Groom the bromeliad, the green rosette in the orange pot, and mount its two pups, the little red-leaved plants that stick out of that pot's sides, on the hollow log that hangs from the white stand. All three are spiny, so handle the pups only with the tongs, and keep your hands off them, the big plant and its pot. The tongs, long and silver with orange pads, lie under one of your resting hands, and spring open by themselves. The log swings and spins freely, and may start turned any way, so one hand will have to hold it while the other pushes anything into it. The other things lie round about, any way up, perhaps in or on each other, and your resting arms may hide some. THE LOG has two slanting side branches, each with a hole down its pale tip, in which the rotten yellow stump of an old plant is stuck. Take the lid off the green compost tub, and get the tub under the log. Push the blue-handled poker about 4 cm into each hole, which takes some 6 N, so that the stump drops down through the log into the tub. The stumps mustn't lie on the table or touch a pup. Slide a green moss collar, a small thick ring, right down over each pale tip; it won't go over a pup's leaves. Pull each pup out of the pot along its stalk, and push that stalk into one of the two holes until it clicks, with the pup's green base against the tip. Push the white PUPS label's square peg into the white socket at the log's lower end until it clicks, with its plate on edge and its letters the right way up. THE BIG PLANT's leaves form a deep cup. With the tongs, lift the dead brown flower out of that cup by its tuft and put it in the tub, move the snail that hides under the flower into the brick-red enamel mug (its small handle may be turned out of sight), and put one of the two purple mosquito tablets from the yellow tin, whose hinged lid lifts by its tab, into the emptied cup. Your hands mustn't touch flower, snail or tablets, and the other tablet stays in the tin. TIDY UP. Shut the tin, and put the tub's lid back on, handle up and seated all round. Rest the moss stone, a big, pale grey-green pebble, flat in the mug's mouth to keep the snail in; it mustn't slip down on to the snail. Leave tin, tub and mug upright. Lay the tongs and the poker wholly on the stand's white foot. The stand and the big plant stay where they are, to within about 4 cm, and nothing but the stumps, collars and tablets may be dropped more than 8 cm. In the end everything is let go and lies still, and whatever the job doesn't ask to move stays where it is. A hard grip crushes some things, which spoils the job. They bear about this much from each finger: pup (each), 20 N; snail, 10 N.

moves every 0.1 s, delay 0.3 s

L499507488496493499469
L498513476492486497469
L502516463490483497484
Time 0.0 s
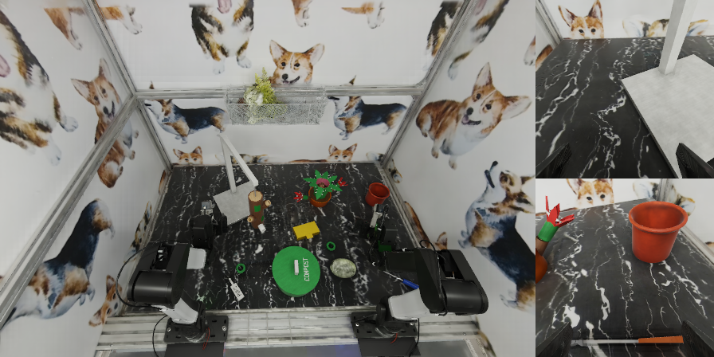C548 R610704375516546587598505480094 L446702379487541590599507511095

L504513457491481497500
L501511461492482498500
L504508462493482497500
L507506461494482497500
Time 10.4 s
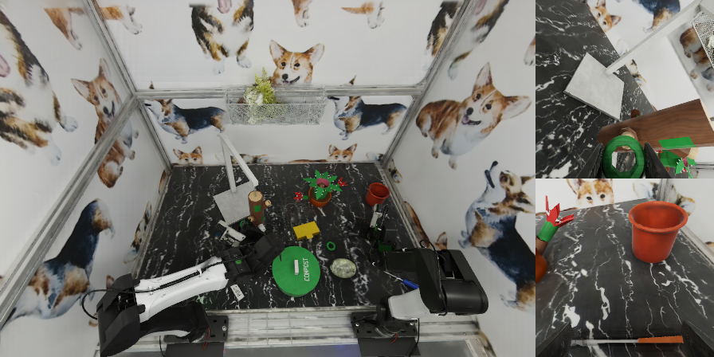C548 R610704375516546587598505480094 L485668350477534591554426541036

L500507508503498503500
L500506507502498503500
L500504505502498502500
L498502504502498501500
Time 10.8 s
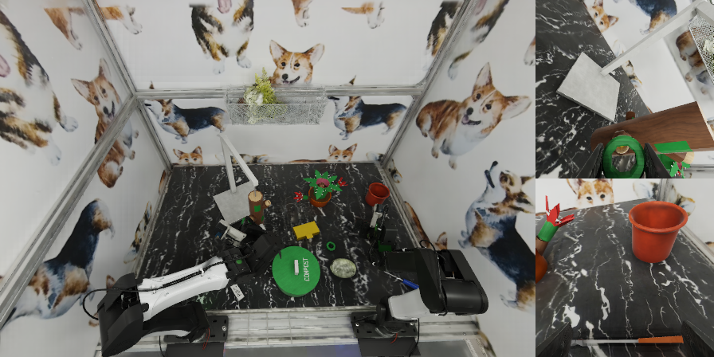C548 R610704375516546587598505480094 L486668352477532592552424539036

L498501503503498501500
L498501503503498501500
L499501502502499502500
L498501502502498502500
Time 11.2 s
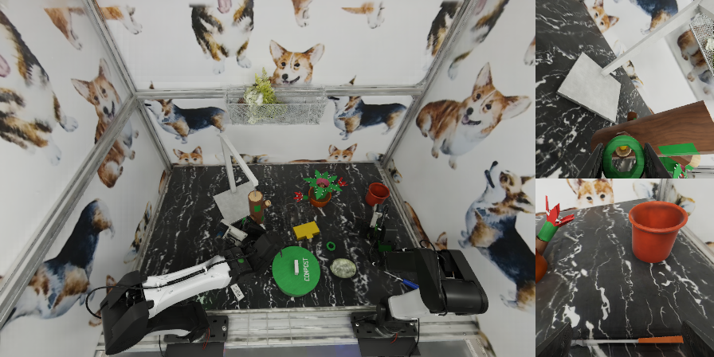C548 R610704375516546587598505480094 L486669353476532592553425540036

L498501501502498502500
L498500501
L498500500
hold
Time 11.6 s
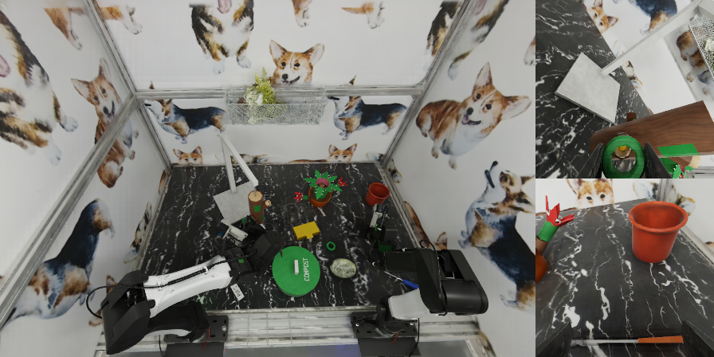C548 R610704375516546587598505480094 L487670353476531592553425539036

hold
hold
hold
hold
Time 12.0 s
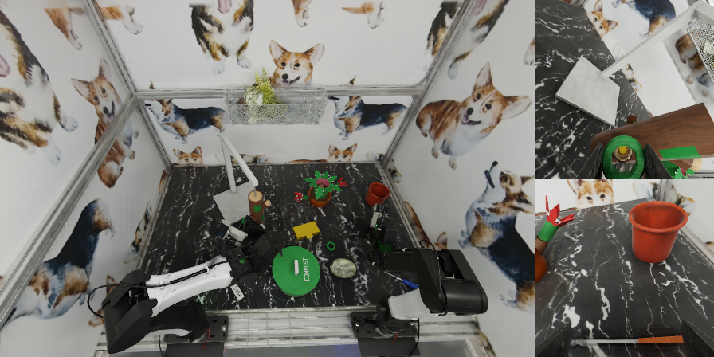C548 R610704375516546587598505480094 L486669353474529592553424539036

L502502502
L503503505500501499500
L503503505
L503503505
L505504505
L506506505
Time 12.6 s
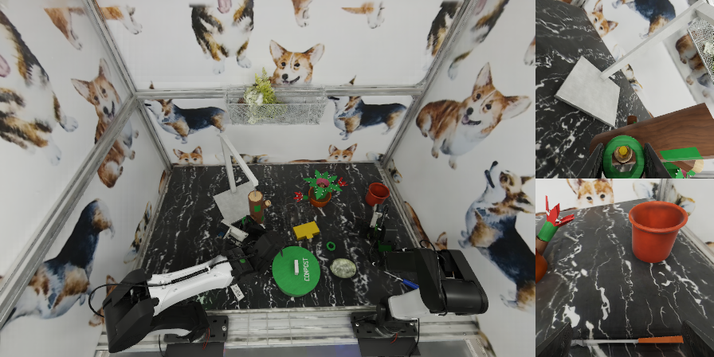C548 R610704375516546587598505480094 L486670354473529592553425539036

L506507505498501500500
L505505504
L504502502
L504499502500502498500
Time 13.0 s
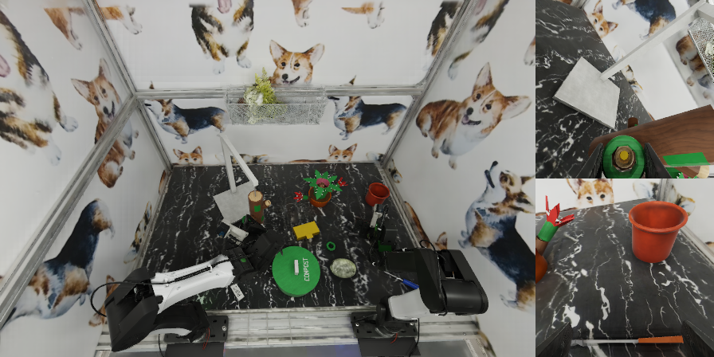C548 R610704375516546587598505480094 L486671355473528592553425539036

L505498501500502497500
L505498501500502497500
L504499501
L503499501
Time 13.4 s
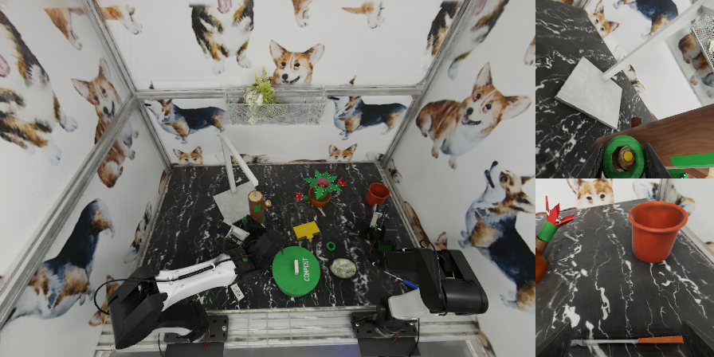C548 R610704375516546587598505480094 L486672356472528592554426539036

L502498501
L501498500
L500498500
L500498500
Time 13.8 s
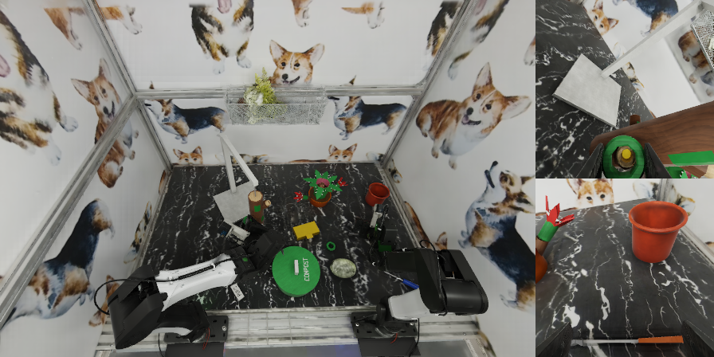C548 R610704375516546587598505480094 L487673356474529592553425539036

L500498500
L500498500
L500498500
L500498500
L500498500
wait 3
L501498502
L503497504
L504499506
L505503507
L505508507
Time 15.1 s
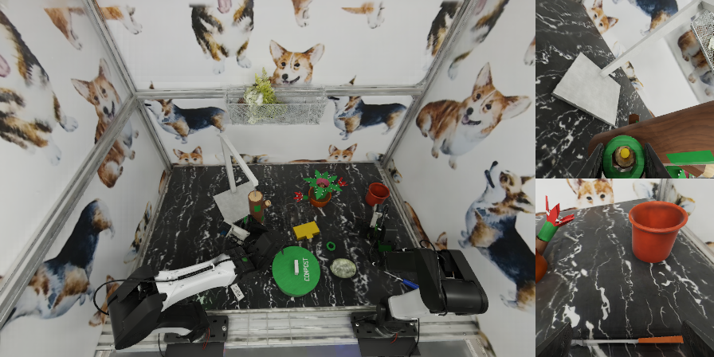C548 R610704375516546587598505480094 L487672356474529592553424539036

L505512507
L504511506
L503510504
L502509502498501502500
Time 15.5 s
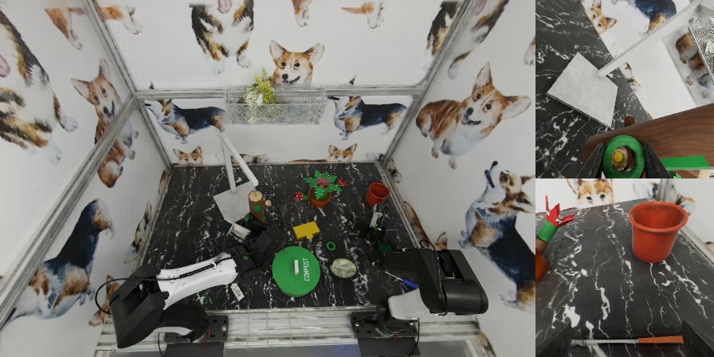C548 R610704375516546587598505480094 L488671358474528592551423538036

L502509501498501503500
L501510501497501503500
L501510501497501503500
L501509501498501503500
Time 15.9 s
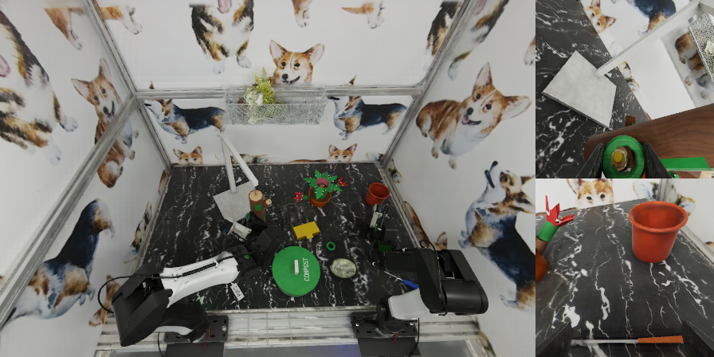C548 R610704375516546587598505480094 L489672359474528592550422538036

L500506500
L500504499
L499503499
L499502499
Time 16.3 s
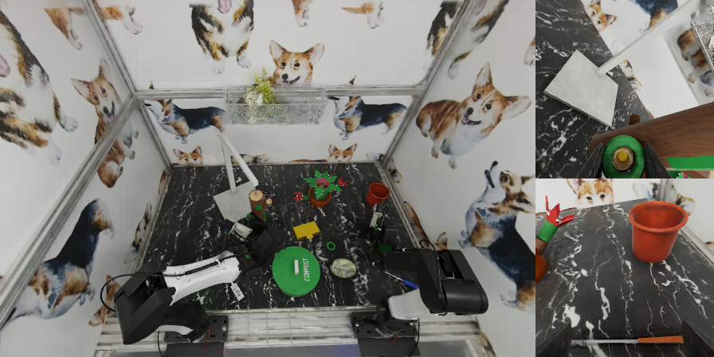C548 R610704375516546587598505480094 L489673359474529592552424538036

hold
hold
hold
hold
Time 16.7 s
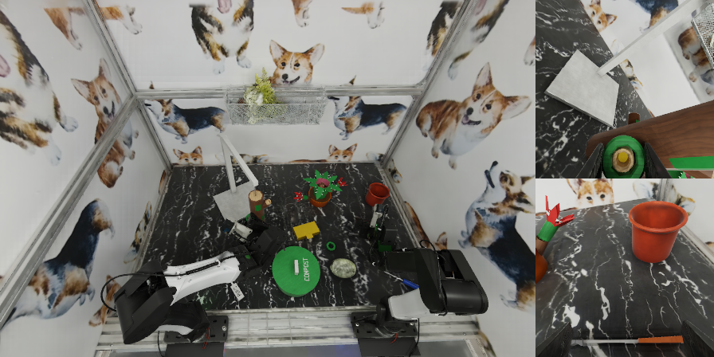C548 R610704375516546587598505480094 L489674359474529592553424539036

L500500500500500500515
L500500500500500500515
L500500500500500500510
hold
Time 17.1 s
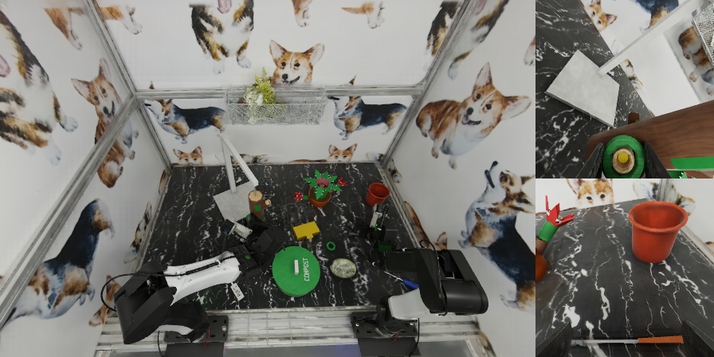C548 R610704375516546587598505480094 L489674359474529592553425539038

hold
hold
hold
hold
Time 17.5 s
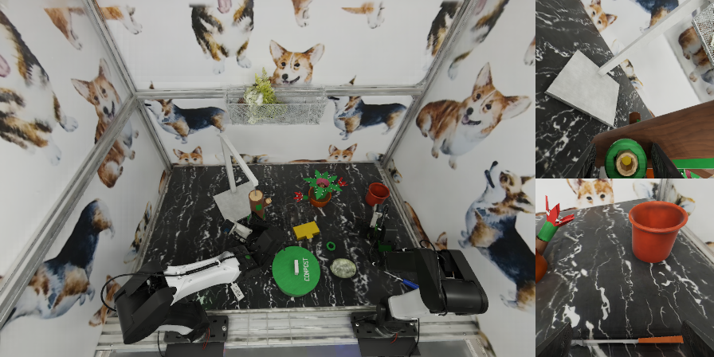C548 R610704375516546587598505480094 L489674359474529592553425539050

L494496488499498501500
L487493475498496503500
L490486469498498502500
L497478468499500500500
L502483476497503501500
L505489482495504503500
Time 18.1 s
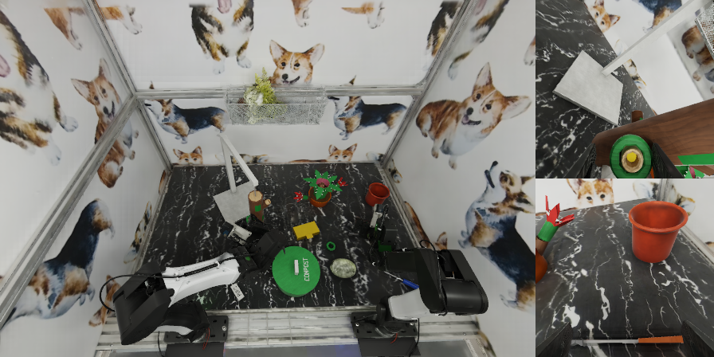C548 R610704375516546587598505480094 L488675356474531591554426540050

L507499485491507506500
L513504485487511507500
L519507484484514508500
L523508483482516509500
